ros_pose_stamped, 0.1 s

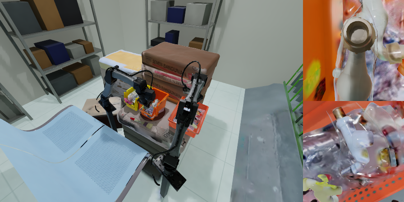R 398 -245 203, 14 9 -99, 97 -23 11, 67. L 198 34 119, 33 7 -94, 21 -98 0, 28. Camera -290 -566 841, 50 56 -66, 74 -67 0
right_pose: {position: {x: 0.3979, y: -0.2448, z: 0.2028}, orientation: {x: 0.781, y: 0.619, z: 0.083, w: 0.005}}
right_gripper: {position: 0.0673}
left_pose: {position: {x: 0.1978, y: 0.0336, z: 0.1193}, orientation: {x: -0.980, y: -0.105, z: -0.169, w: 0.019}}
left_gripper: {position: 0.0279}

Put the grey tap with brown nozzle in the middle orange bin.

right_pose: {position: {x: 0.3980, y: -0.2446, z: 0.2031}, orientation: {x: 0.781, y: 0.619, z: 0.084, w: 0.005}}
left_pose: {position: {x: 0.2052, y: 0.0376, z: 0.1113}, orientation: {x: -0.979, y: -0.106, z: -0.169, w: 0.031}}
left_gripper: {position: 0.0000}
